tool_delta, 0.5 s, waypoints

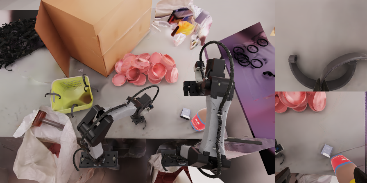R 252 655 374, -3 88 48, 100 1 4, 93. L -33 949 334, -2 99 10, 51 10 -86, 3. Camera 974, -2 88 48, 100 2 0

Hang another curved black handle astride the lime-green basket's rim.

R500500500 L506492436501502500497
